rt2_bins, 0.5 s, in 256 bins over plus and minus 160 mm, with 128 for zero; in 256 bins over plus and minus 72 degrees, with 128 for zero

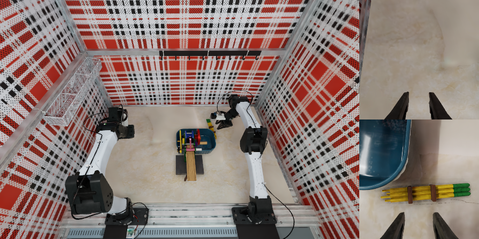R 508 -206 69, -1 49 -87, 99 12 5, 36. L 365 328 195, 53 4 -85, 7 -100 0, 27. Camera -125 52 895, 64 0 -77, -1 -100 0

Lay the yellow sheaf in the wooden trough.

0 128 128 129 128 128 128 152 128 128 128 128 128 128 178
